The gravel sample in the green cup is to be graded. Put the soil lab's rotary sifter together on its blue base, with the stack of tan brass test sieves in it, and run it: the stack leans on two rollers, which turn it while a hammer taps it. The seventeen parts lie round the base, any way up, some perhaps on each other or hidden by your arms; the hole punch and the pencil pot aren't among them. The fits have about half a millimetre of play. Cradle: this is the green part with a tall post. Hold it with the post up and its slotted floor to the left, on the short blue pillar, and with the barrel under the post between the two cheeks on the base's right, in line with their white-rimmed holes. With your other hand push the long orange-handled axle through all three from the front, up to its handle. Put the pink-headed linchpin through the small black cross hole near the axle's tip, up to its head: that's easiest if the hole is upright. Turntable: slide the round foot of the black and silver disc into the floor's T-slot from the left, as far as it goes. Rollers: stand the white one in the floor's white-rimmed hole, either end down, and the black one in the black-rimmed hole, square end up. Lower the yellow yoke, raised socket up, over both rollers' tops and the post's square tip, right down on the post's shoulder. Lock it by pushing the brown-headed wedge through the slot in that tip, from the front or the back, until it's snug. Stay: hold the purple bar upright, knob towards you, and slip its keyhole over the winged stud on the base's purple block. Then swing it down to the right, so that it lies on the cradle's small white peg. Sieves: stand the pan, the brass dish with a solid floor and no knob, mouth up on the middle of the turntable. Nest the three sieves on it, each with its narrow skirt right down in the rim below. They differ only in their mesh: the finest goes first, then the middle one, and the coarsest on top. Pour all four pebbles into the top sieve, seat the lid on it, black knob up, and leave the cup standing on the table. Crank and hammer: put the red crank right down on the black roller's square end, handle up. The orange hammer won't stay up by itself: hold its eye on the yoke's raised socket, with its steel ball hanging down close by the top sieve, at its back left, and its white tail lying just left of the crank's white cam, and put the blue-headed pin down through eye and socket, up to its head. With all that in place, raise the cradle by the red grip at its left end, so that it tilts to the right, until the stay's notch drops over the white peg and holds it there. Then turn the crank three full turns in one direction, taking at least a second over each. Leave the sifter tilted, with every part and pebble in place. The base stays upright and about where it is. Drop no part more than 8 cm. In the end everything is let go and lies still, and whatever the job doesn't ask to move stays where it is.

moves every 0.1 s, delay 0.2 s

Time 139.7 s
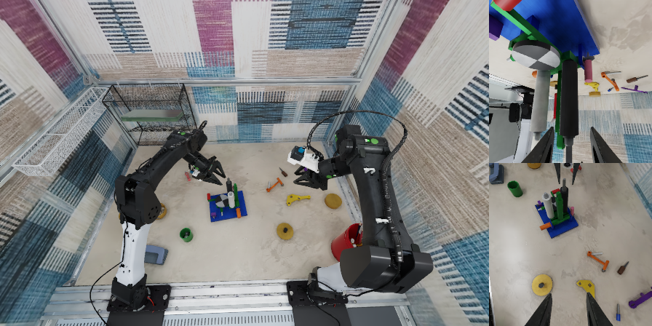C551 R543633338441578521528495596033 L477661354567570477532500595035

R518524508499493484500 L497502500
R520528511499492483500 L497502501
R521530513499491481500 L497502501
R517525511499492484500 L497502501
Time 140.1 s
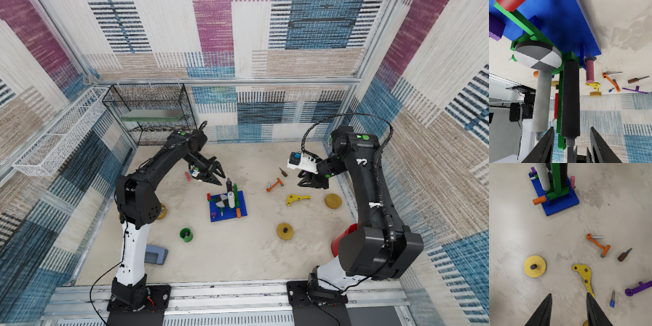C551 R548641341452586516522494597033 L476661354567570477532501595035

R518529512498492483500 L498501501
R520532513498491481500
R517527510498492484500
R518532511497492483500
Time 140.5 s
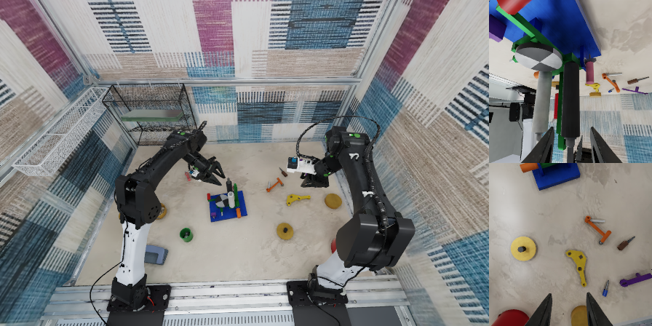C551 R553649344464592512515493599033 L476662354567570477532501595035

R520535511496491482500
R517529509497492484500
R518532510496492483500
R519534510496491482500
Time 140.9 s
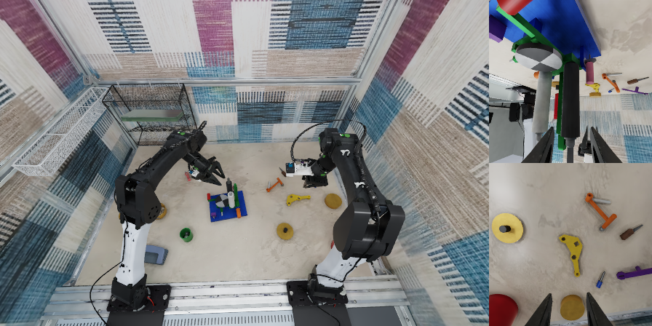C551 R558658348478597508507494600033 L476662354567570477532501595035

R515528508496493485500
R516532508495492485500
R516531508496492485500
R515529507496493486500
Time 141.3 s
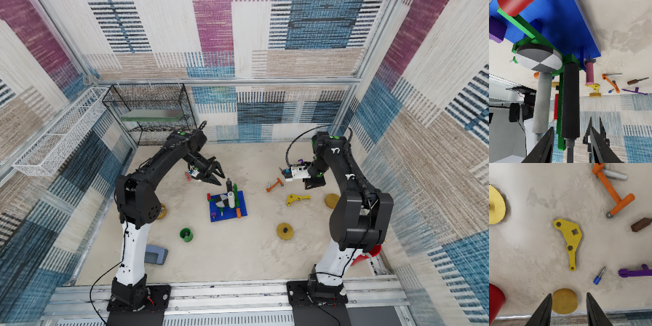C551 R563667352492600503500497600033 L476662354567570477532501595035

R512528504496494489500
R510524503497495491500
R508522500497496493500
R506519500497496494500
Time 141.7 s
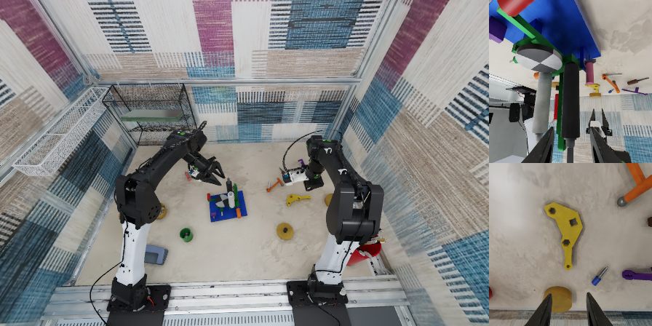C551 R567676355504600500495500600033 L476662354567571477532501595035

R504517499497497495500
R503514499497497496500
R503514498497497496500
R503514497497497497500
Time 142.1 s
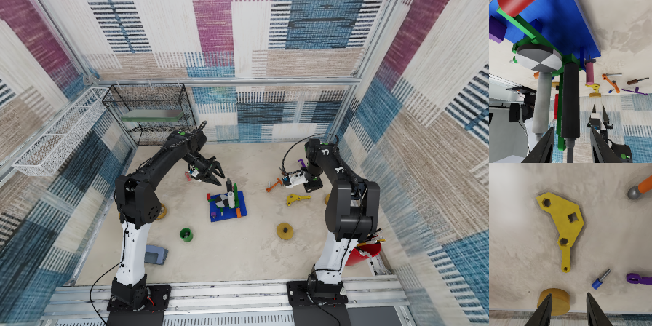C551 R568680355507600500494500600033 L476662354567571477532501595035

R503514496496497497500
R502512496496497497500
R501509496497497497500
R501507495497498498500
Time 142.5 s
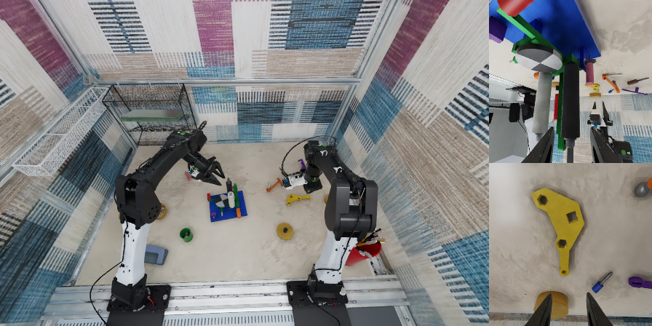C551 R569683356509600500493501600033 L476662354567571477532501595035

R500505495497498498500
R500504495497498498500
R500504495497498499500
R499504495497498499500
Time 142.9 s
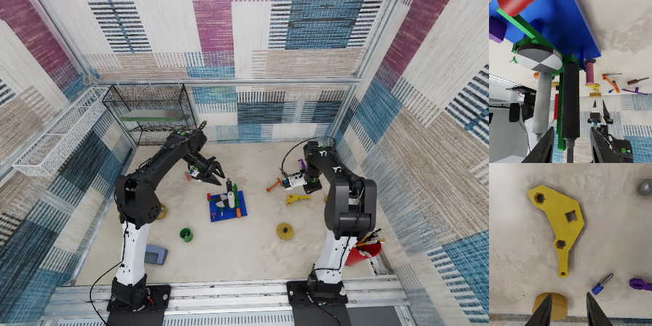C551 R569684356510599500492501600033 L476662354567571477532501595035

R500503495497499499500
R500502496
R500501496
R500500497
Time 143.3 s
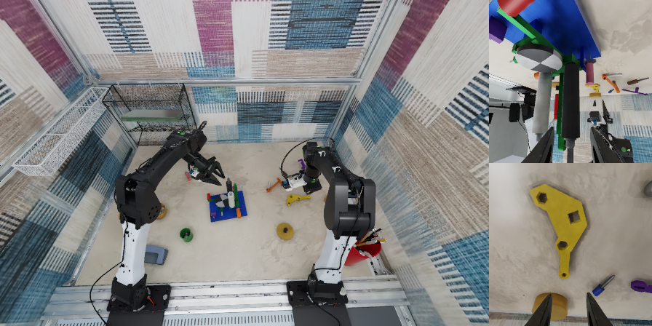C551 R569685356511599499491502600033 L476662354567571477532501595035

R500500497
R500500498
hold
hold
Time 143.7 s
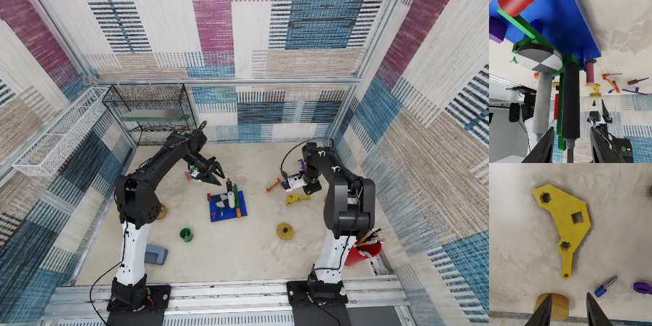C551 R569685355512599498491503599033 L476662354567571477532501595035

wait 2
R500507501
R500515501
R500521501
R501521503
R501516506504499500500
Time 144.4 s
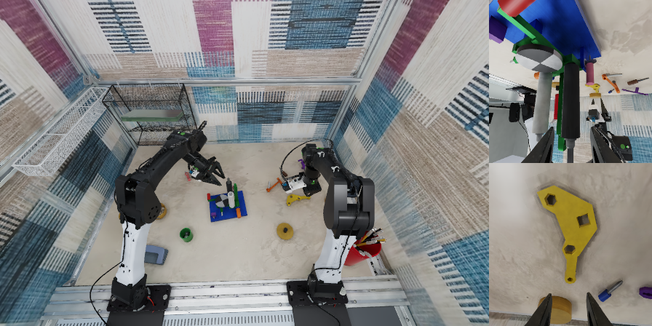C551 R569689353512599495491507599033 L476662354567571477532501595035

R501511509505499500500
R502509510505500500500
R502508510504500500500
R502509507503500500500
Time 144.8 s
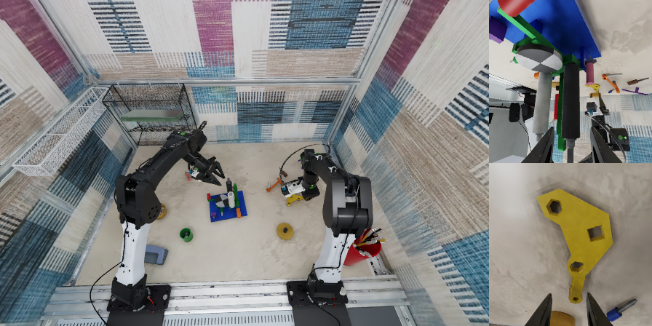C551 R569693352512599494490507599033 L476662354567571477532501595035

R502510505
R502509504
R502506505
R502503506
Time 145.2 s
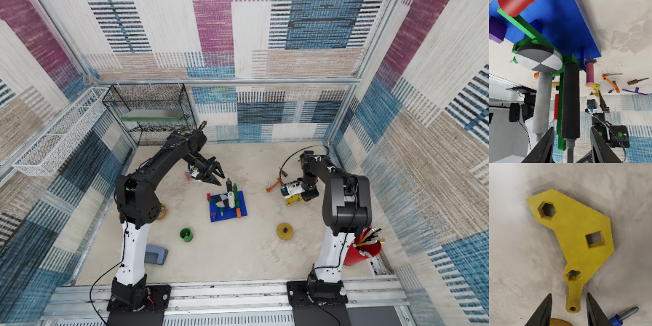C551 R569696352512599495490507599033 L476662354567571477532501595035

R502501506
R502501506
R502501505
R502501504
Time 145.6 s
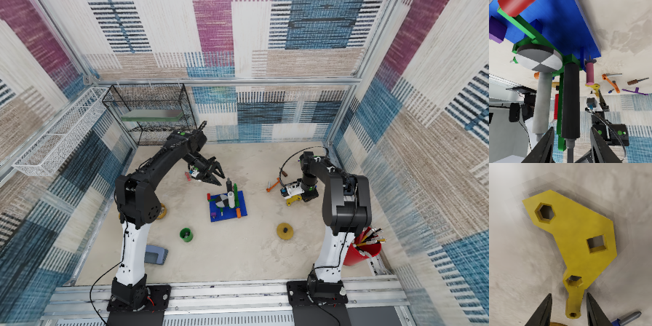C551 R569697352512599495490506599033 L476662354567571477532501595035

R501501503
hold
hold
hold
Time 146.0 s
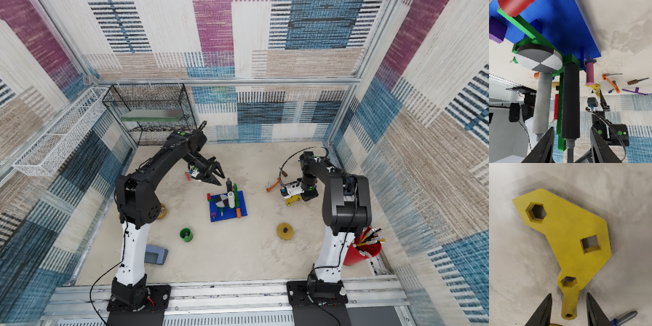C551 R569697354512599497489504599033 L476662354567571477532501595035

R500500500500500500467
R500500500500500500467
R500500500500500500487
R500500500500500500489
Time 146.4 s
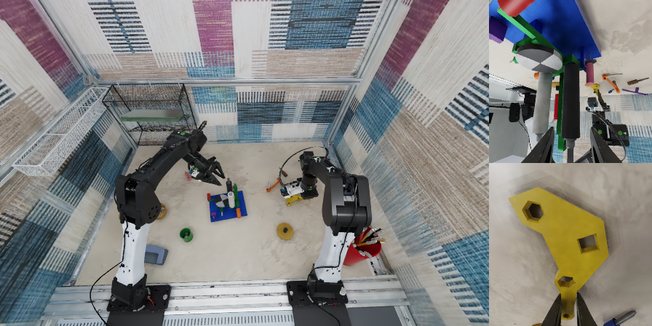C551 R569697354512599498489504599011 L476662354567571477532501595035

R500500500500500500489
R500500499500500500489
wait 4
R497485500500500503490 L494498503505501496517
R493470500500500505490 L487497506509503493517
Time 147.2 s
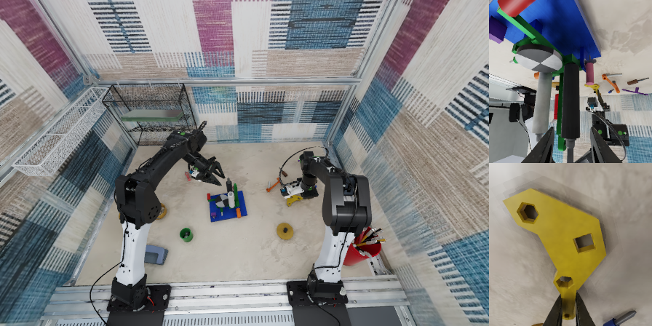C551 R569697354512599498489504599011 L476662354567571477532501595035

R492466500500500505490 L486493507511504492509
R483459507506499511490 L482479510516504488500
R474456511510499516490 L481471508519504485500
R474460510511499515490 L485472504516504487500
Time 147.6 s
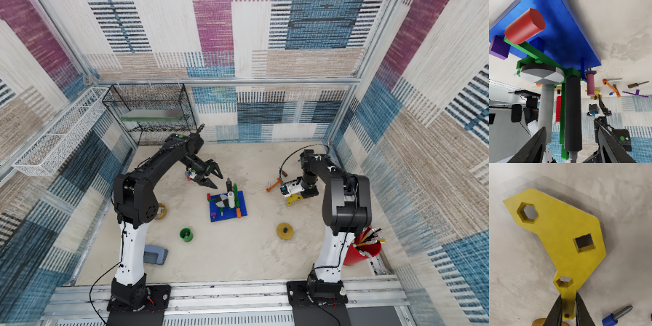C551 R568693354508600496489505599011 L471666356569569478534496594052

R469459514513498518490 L489465504518504485500
R464459516515498521490 L493459503520505483500
R459457519517498524490 L498450499522506482500
R456454522519498526490 L502441500524505481500
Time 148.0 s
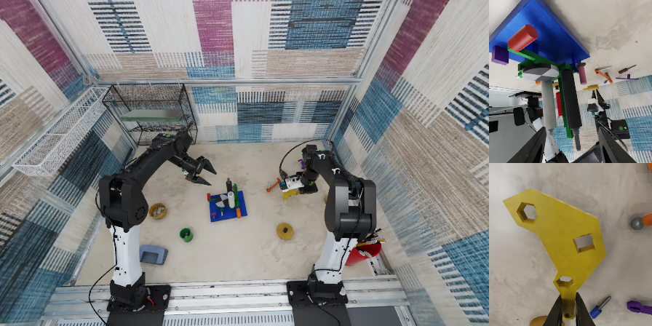C551 R561686356493600504489495599011 L466660356576563485535480592052

R454453523520497527490 L511435500526506480500
R452453523519497528490 L517435500525506479500
R451454521519497529490 L523437503525506479500
R450454520519498529490 L527439505525506479500
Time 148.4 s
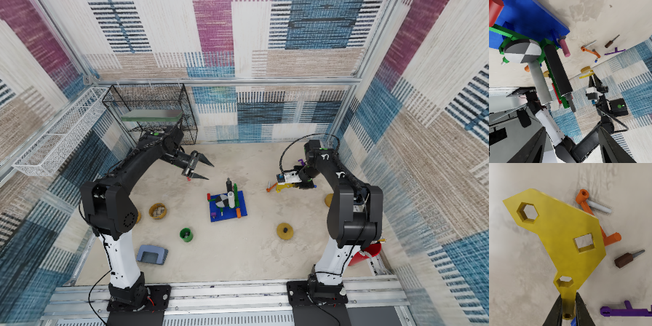C551 R551677361471594518489478597011 L466644356585553494533456583052

R451452520519498529490 L533445507525507480500
R451449521520498529490 L536448509525507480500
R452446523521498530490 L536459515524507480500
R452445522521497530490 L535468521523507481500
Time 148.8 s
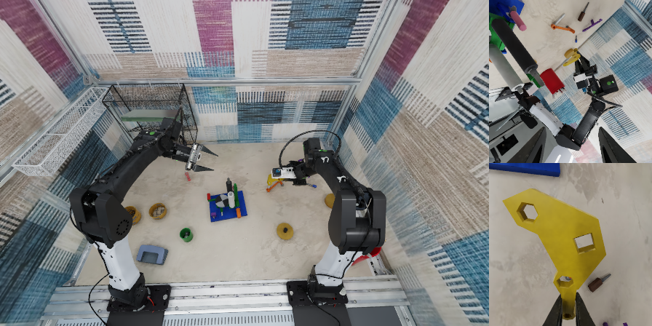C551 R540671364453584528494466594011 L473633358591541499529437572052

R464452518517498523490 L524474517518505485500
R466451517517497522490 L523485523517505486500
R466450516517497523490 L524500530516505486500
R469452513516497521490 L522506529514505488500
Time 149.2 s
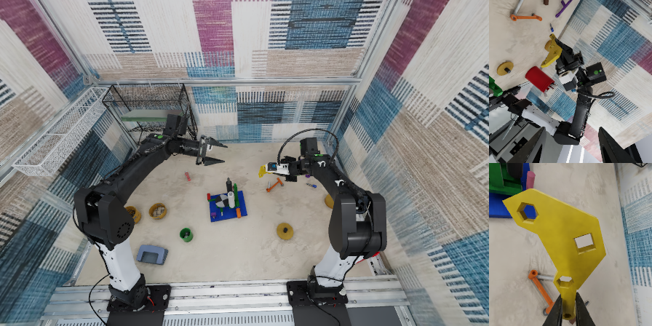C551 R529663370435566538503452588011 L483626363597526501521420557052

R465447513518497523490 L516504519510504491500
R464442514519497524490 L509494508508503494500
R470446511518497520490 L505486502508503495500
R471445510518496520490 L504488501506502496500
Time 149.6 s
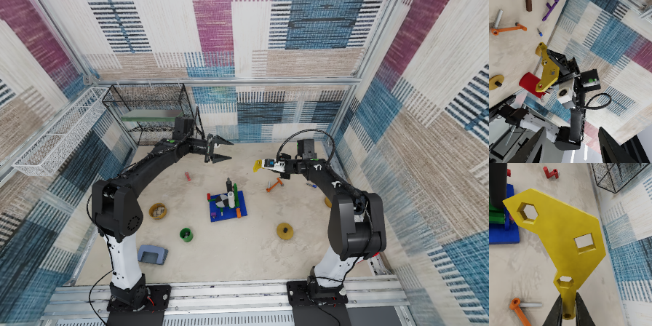C551 R522659373426552542510447584011 L487631369598520500517416552052

R474446509517497519490 L504489500505502497500
R475449507516497518490 L503490500505502497500
R478453505515497516490 L503492499504502497500
R480460504513496514490 L502494500503502498500
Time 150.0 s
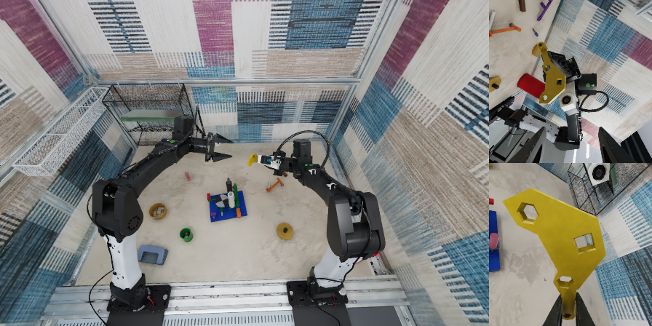C551 R513651376418534547520440578011 L488629370598517500515414549052

R482466503511496512490 L501496500
R483473503509496511490
R484479502507496509490
R486483501506497509490
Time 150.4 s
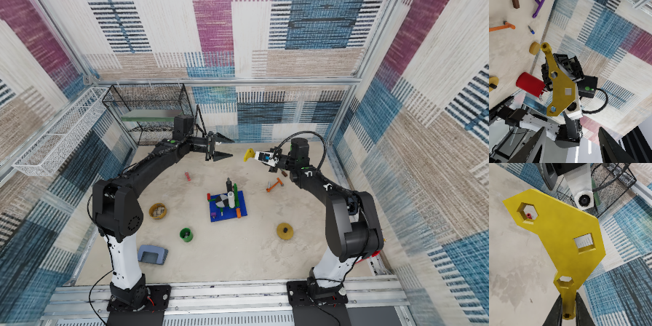C551 R509645377415522548524436573011 L488628369599516498514413547052

R486482501506497508490
R486482500506497508490
R489482500505497507490 L500503501
R492483500505498505490 L500504501
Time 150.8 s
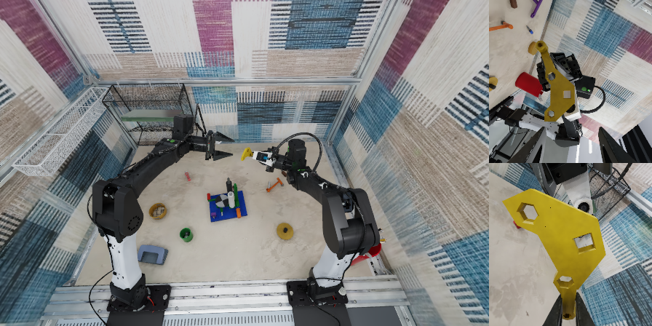C551 R506645378414517547527436572011 L488627370599515499514412546052

R495484500504498504490 L500503500
R495485499504498503490
R495486499504498503490
R495486499504498503490
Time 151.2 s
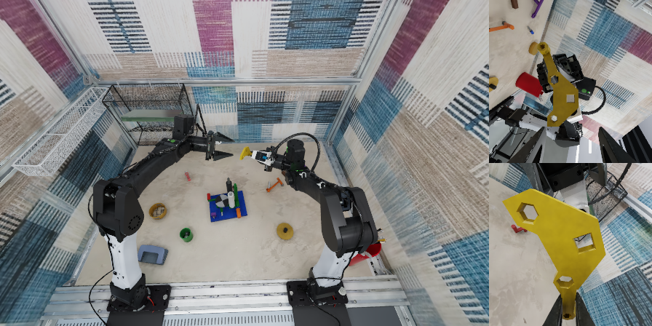C551 R505644378413515547528436572011 L489627370599515498514412546052

R496487499504498503490
R497490500503499502490
R499493500
R499496501
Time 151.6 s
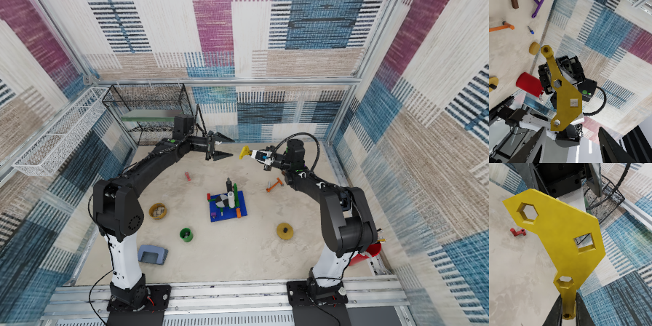C551 R504642378412512546528435571011 L489627370599516498515412546052

R500497501
R500498501
R500498501
R500498501
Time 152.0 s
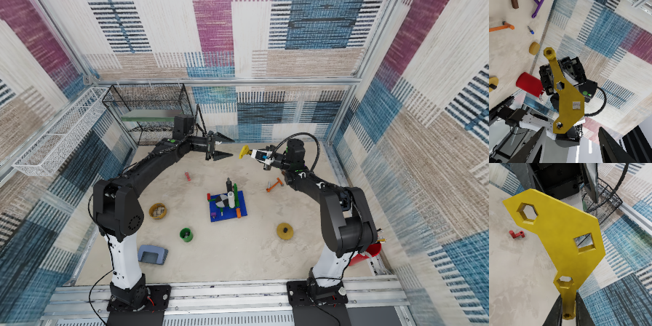C551 R504641378412511546528435570011 L489627370599516498515412546052

R500498501
R500498501
hold
hold
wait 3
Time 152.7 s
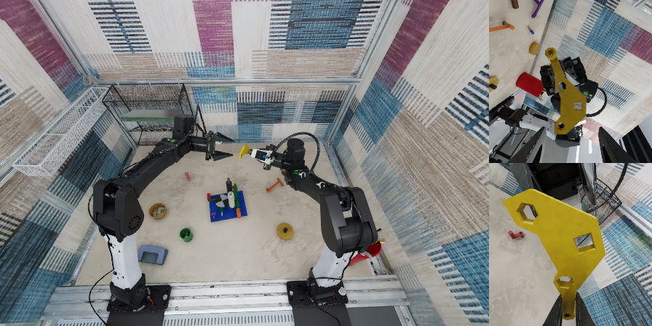C551 R504640378412510546529434570011 L489627370599516498515412546052

L505501500
L509501501
L512502501
L512502504
L510503506
L509504508
L509503508
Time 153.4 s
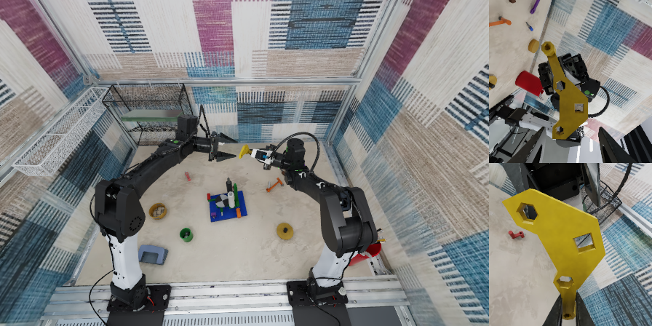C551 R504641378412511546528435570011 L492627368599515497515412546052

L508502508
L506500508
L503499508
L501498508
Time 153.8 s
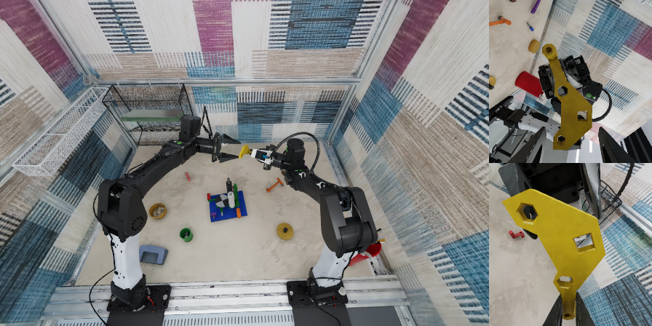C551 R504641378412511546529435570011 L494629368599516497516413547052

L501498508
L501497508
L501498506
L500499504
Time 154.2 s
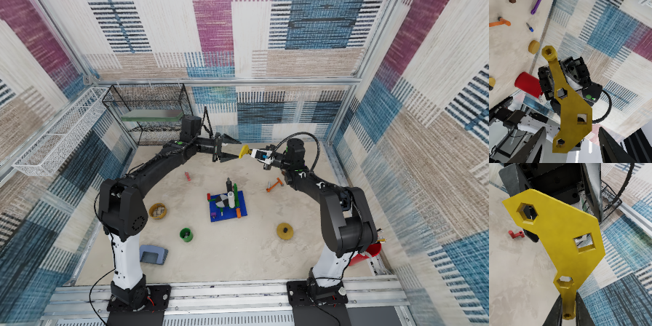C551 R504641378412511546529435570011 L495629369599516497515413546052

hold
hold
hold
L502500501
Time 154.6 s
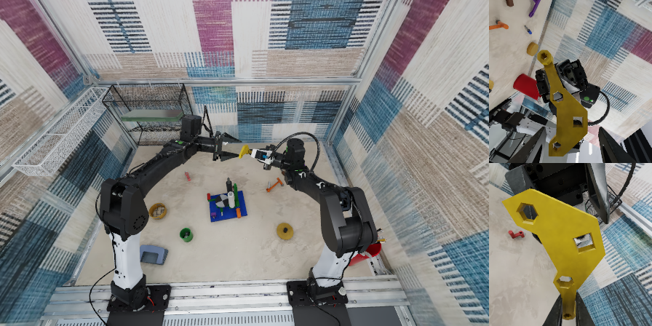C551 R504641378412511546529435570011 L495628370599516498515413546052

L505500501501500499500
L507501500
L509502499
L510503498
L510505498
L509505499
